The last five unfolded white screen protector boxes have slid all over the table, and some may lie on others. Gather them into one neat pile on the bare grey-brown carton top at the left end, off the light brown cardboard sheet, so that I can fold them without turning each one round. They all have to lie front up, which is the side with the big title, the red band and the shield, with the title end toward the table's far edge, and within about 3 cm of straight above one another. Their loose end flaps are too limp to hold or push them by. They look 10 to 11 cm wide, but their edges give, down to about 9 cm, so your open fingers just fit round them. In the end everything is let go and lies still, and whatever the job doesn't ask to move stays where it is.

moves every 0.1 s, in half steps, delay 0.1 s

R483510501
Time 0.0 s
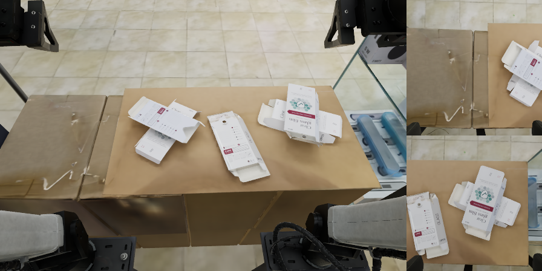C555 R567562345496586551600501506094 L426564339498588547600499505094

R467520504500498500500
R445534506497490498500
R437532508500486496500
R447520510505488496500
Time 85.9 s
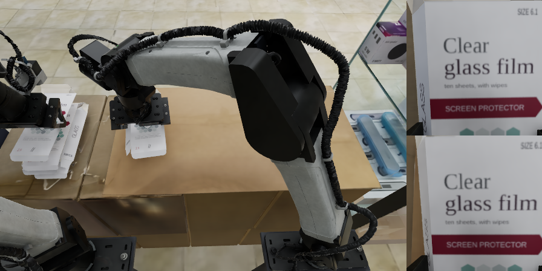C555 R462621345491595531599505515083 L407615338500595531600500501086

R469550500503522488500 L486518508505494503500
R476550504504520489500 L488512509507496504500
R489544507504516489500 L489506510508496502500
R499548509504510489500 L490500508508496502500
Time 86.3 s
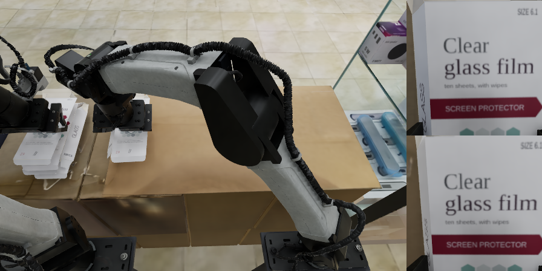C555 R454625344493595531600505507083 L407619338499595530600500502086

R505548510506508487500 L490498508508496502500
R506550513506506490500 L491498506505496503500
R502552513506506490500 L492498505506496501500
R502548513506504490500 L492496505506496501500
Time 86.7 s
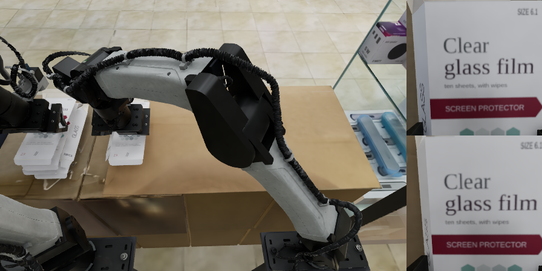C555 R453627343495595530600504504083 L406619339499595531600501502087

R502550513508504491500 L492496505
R501548514507502492500 L495494504
R501546514509502494500 L498496503
R503546514507502492500 L502496501
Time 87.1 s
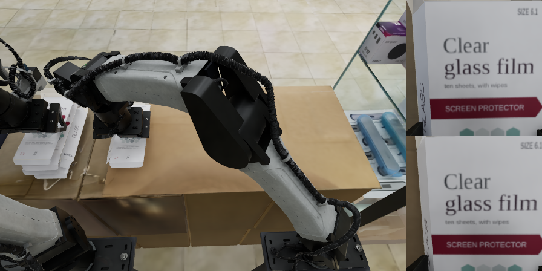C555 R453630343497595530600502504083 L405620339498595532600501503087

R503546514507502492500 L502496501
R503546514507502492500 L502494501
R503544514507502492500 L502494501
R503544514507502492500 L502494501
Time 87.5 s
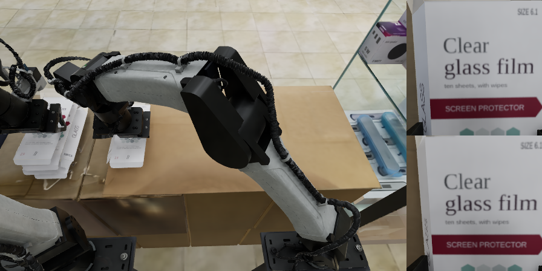C555 R453630343497595530600502504083 L405620339498595533600501503087

R504540512506502494500 L502494501
R505524508505502496514 L502494501500500500514
R499506506504502500511 L502496501500500500508
R499500506502502501508 L502496501500500500506
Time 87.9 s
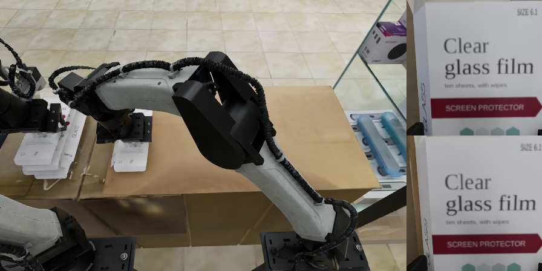C555 R453635344500595532600499503090 L405620339498594533600501504090

hold
hold
hold
hold
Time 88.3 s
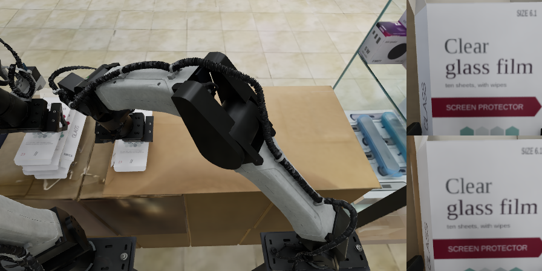C555 R453636345500594533600499503093 L405619339498594533600501504093

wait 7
R498496499
R497496498
R498496499
hold
hold
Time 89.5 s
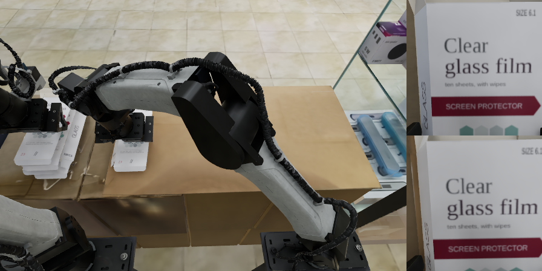C555 R453636345500594533600499503093 L405619339498594533600501504093

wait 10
R500480500 L500490500
R503460499 L500478500
R517432499 L501460498
R537410497500504500500 L504446498
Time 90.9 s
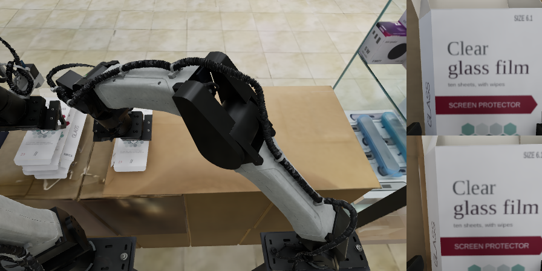C555 R452634345499594533600500503093 L405617340498594533600501504093

R564406494501510503500 L510442495
R581400498503518507500 L516444493
R597412498502524508500 L522450490
R572442501503520507500 L521468489
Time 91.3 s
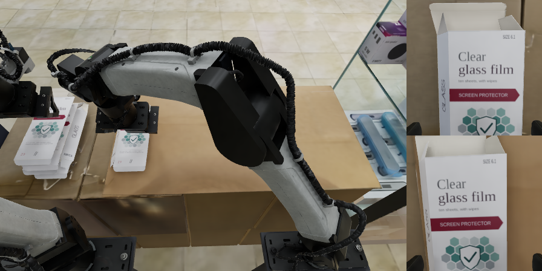C555 R459623344499594534600502498093 L405607341497594535600502504093

R571460499501520505500 L533476492
R575468496502522508500 L545478495497500498500
R591462497503526511500 L555472498
R564456506506520513500 L536476498
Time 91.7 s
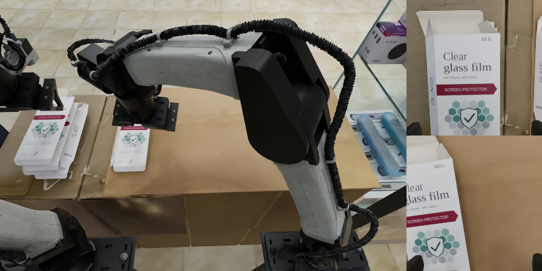C555 R472619343503595532599501488093 L411603341499594534600500503093

R557450511509522517500 L536488498
R560460508509522517500 L542502500498496503500
R582468500505526515500 L555510503
R563470503506520513500 L539512498
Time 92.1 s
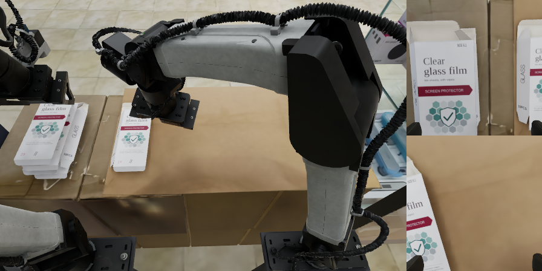C555 R483614343502594533597506477093 L418599343500593536600500501093

R560466506507520516500 L535526496498494503500
R563468503507520516500 L537538497498492503500
R583470501507524516500 L548544501498494503500
R563472503506520513500 L533532508502494504500
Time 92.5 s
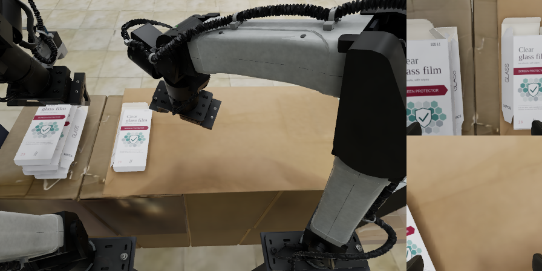C555 R494610343501594534594511467093 L427601342500594534600499501093

R560472501508520514500 L525532513504492505500
R564478499506520513500 L528536515506492506500
R586482496504524512500 L542542516506496506500
R566480500507518511500 L528534512506496506500
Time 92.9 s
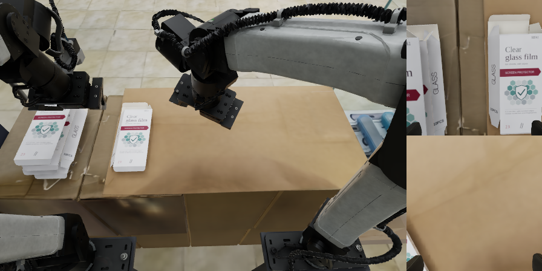C555 R505607343501594535589516457093 L434605343501594533600499501093

R563478501507518511500 L522534513508494507500
R567482498506518513500 L523538516508492507500
R584484497503524514500 L536548515506494506500
R564484499505518510500 L522538513507494504500
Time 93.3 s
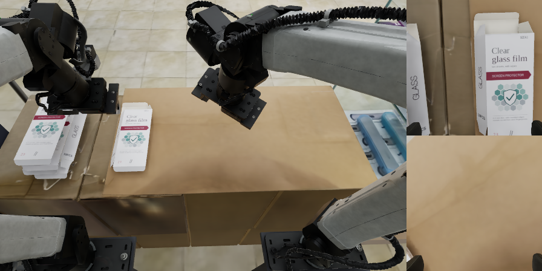C555 R517604343500593537582520447093 L441609344501594534600499501093

R559484496505516510500 L517540515507494504500
R568490492504516509500 L516546517506494506500
R588490490503522511500 L525554513503496507500
R565490493504514509500 L518548513503496507500
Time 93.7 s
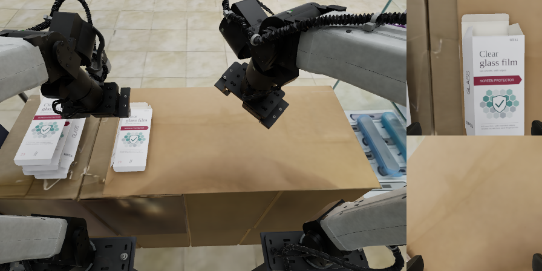C555 R528602344500592538574526438093 L446612345501593536600499501093

R560490490504510509500 L512550512501494505500
R567496486502510508500 L512552512503494507500
R577498486500514507500 L515556509503496507500
R578494487502514508500 L515560507501496505500
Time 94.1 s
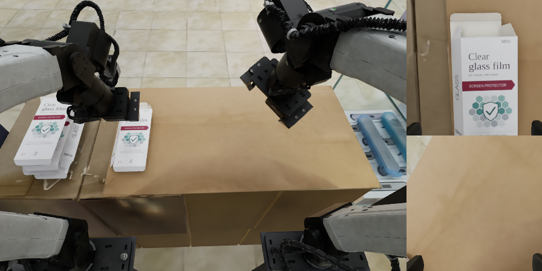C555 R539600344500591540564531430093 L450616345501593537600499502093

R565496485500508507500 L509556508501496505500
R558502481499506506500 L504552509503496507500
R546504481 L500548507503496507500
R536504480499498502500 L500546504503496507500
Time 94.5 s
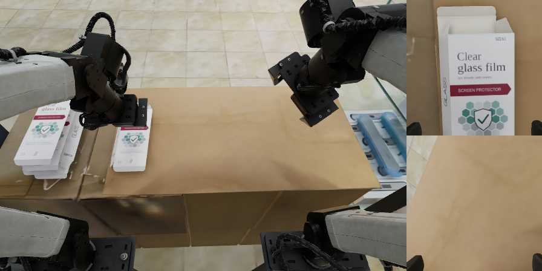C555 R551598345501591542554535424093 L453621346501593537600499502093

R528504482 L498542503501498505500
R523506481499494502500 L496540502500498507500
R518506483 L495536501500498507500
R515506483497494501500 L496536500500498507500
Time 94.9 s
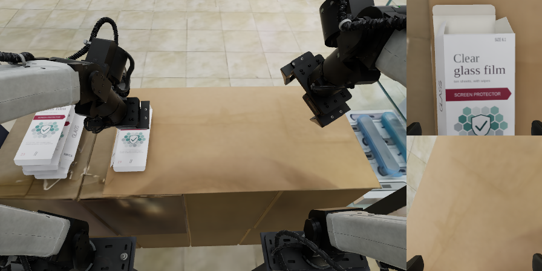C555 R557597344501591542552536423093 L453624346500593537600498503093

R515506483498494499500 L495538497500498507500
R517506484 L495538497499498506500
R518504485 L493538496499498506500
R511504486500494500500 L492534498499498506500
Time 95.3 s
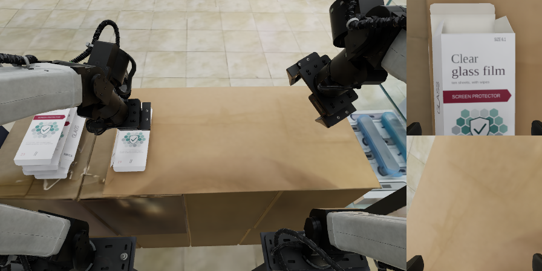C555 R559597344501591542552535422093 L454625346500593538600498503093

R505504484500494500500 L492532498500500507500
R499504486500494500500 L492532498499500506500
R499504486500494500500 L493532496499500506500
R499506486 L493530496498500508500
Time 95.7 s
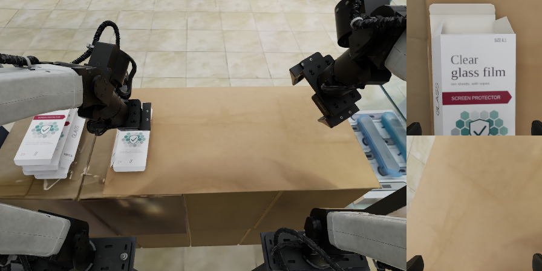C555 R560597344501591542552536422093 L454626347500592538600498503093

R499504486 L493524496499500506500
R500504488 L496512502
R500502493 L498502503
R500504496
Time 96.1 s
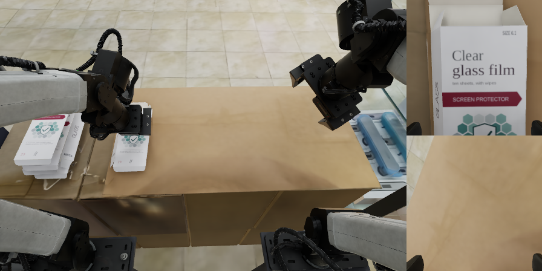C555 R560598343500591542554536424093 L453629346498593537600501503093

hold
hold
L500502496
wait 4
L499512495495500501500
L498522492491500504500
L499528490488500504500
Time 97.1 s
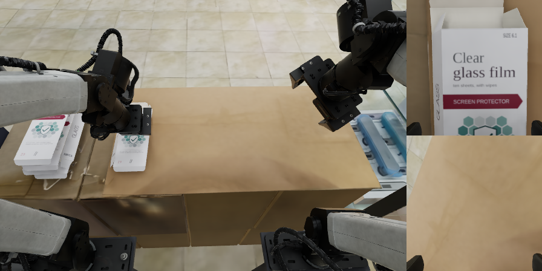C555 R560598342500591542554535424093 L453630346498593537600501503093

L498528492489500503500
L497516493492500502500
L498512499
L499514502
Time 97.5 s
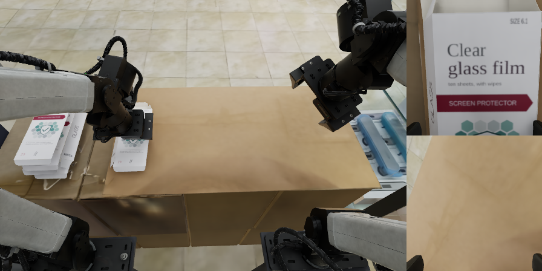C555 R560598342500591542554535424093 L453633345496595532600503503093

L501512503
L501514503
L499514502498498499500
L500512500
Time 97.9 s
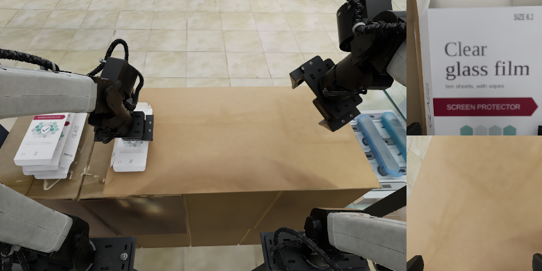C555 R560598342500591542554535424093 L453635345496595531600503503093

L499506502
L501502503
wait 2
L501502503500500500495
L499502502500500500495
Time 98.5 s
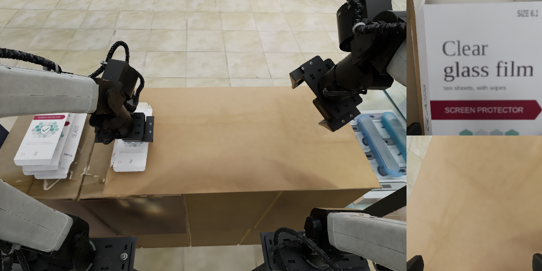C555 R560598342500591542554535424093 L453636345496595530600503503092

L499500502500500500492
L500500500501500498492
L500500500501498498492
L500500500500500500492
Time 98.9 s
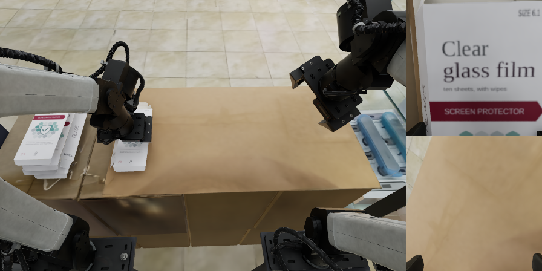C555 R560598342500591542554535424093 L453637345496595530600503503084

L500500500500500500495
L500500500500500500495
L500482500500500500506
L500466500
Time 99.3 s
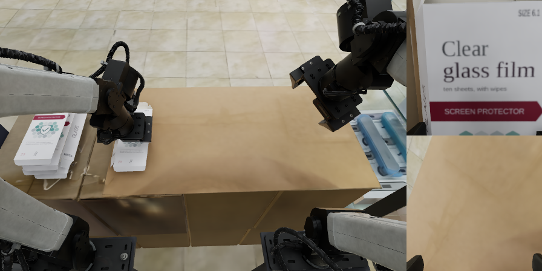C555 R560598342500591542554535424093 L453637345496595530600503503084

L497434501
L495402501
L476372502
L456360495
L425374481
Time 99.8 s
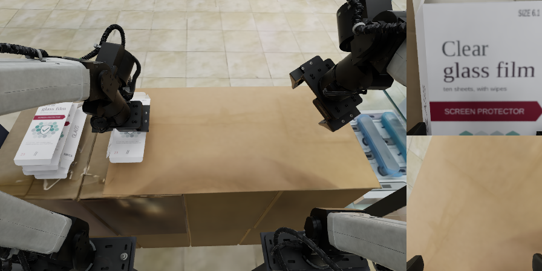C555 R560598342500591542554535424093 L451625347496595532600503504084

L409390468494504499500
L411416462491506499500
L422432462492510498500
L435440468493514496500
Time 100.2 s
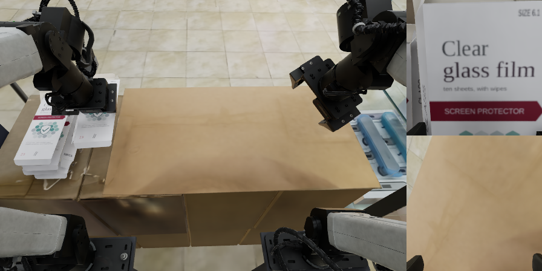C555 R560598342500591542554535424093 L435611346493595532599504510084

L437446473496514495500
L434450479500514496500
L435458480500514496500
L434470481500514496500
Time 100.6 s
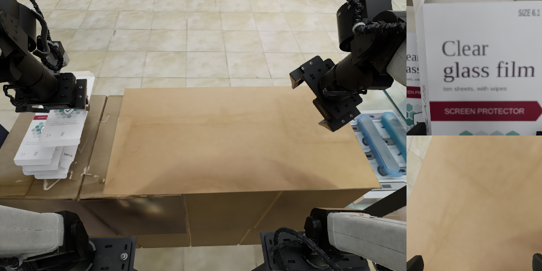C555 R560598342500591542554535424093 L422606342493595530599504510084

L437478485500516496500
L452486490500516496500
L462498493500514496500
L473504498500514496500
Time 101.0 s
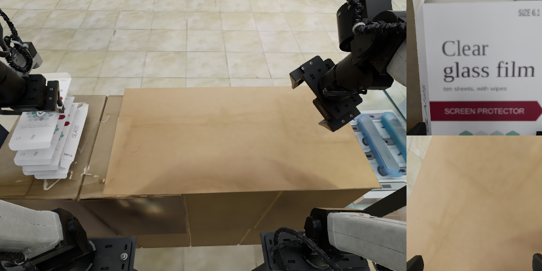C555 R560598342500591542554535424093 L410605340494595529600504509084

L475506499503512495500
L484500504505510496500
L493502508507508497500
L501508510507508497500
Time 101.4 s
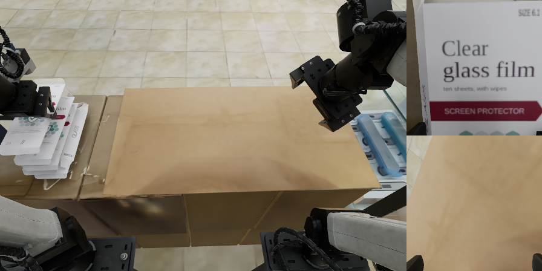C555 R560598342500591542554535424093 L405607338495596528600503506084

L502514508505506496500
L502520504503506495500
L502516504503504495500
L502514504505504496500
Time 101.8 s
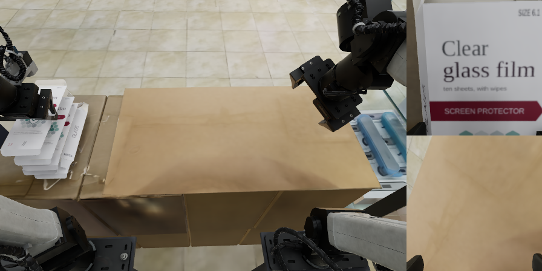C555 R560598342500591542554535424093 L405610339496596528600503505084

L503514507505504496500
L504514505505504496500
L502508504505504496500
L502504504503504495500
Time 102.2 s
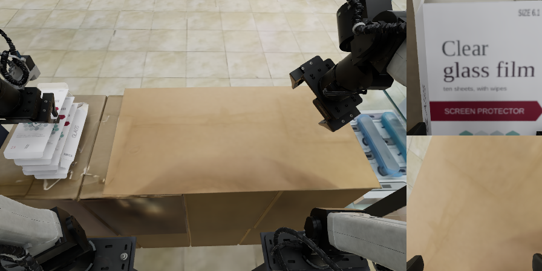C555 R560598342500591542554535424093 L405612339496596529600503505084

L502500504
L504498505
L504498505
L504496505
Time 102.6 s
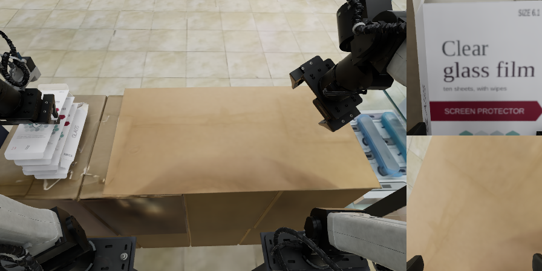C555 R560598342500591542554535424093 L405613339496596529600503504084

L504496505504502498514
L502496504503502499511
L501496503503502499507
hold
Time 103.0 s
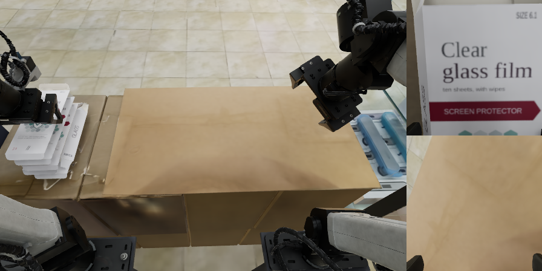C555 R560598342500591542554535424093 L405613339498595530600501503093

hold
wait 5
L500478500
L500460500
L499426495
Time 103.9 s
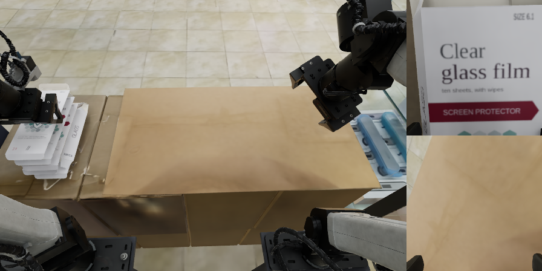C555 R560598342500591542554535424093 L405612340498595531600501503093

L502400485
L508396460
L516404439493500496500
L521422426491500495500
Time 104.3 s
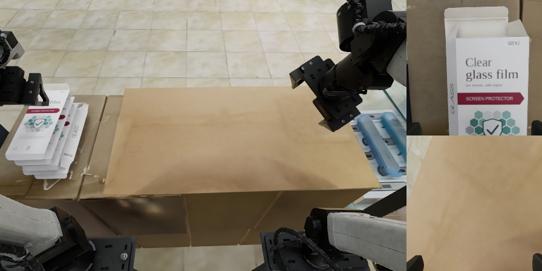C555 R560598342500591542554535424093 L402598341495594535600504504093

L525434424490502494500
L526452434491502495500
L525462440491502495500
L524476456494502494500
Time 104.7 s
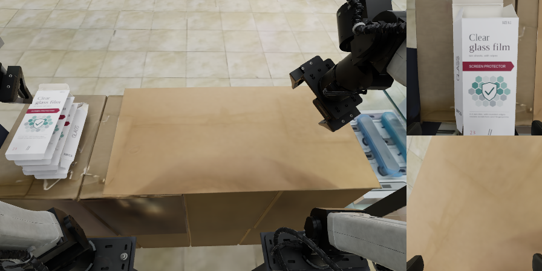C555 R560598342500591542554535424093 L403589333495594533600503505093

L520480470496502495500
L517484480
L517484484
L514484485
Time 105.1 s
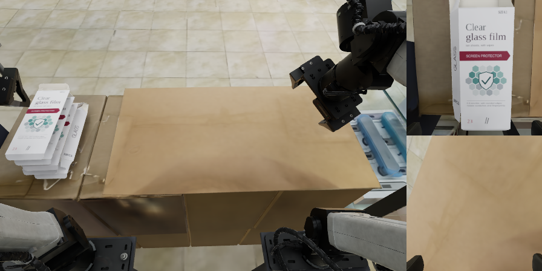C555 R560598342500591542554535424093 L404588330497595531600502504093

L513484487
L512486488
L508490491
L505496496
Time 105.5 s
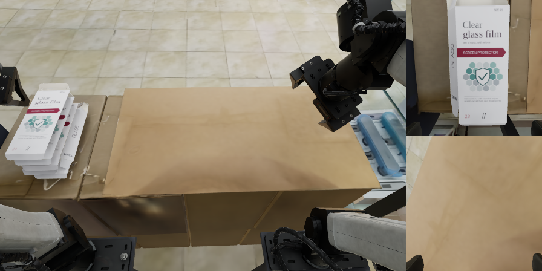C555 R560598342500591542554535424093 L405587329497595531600502504093

hold
hold
hold
hold
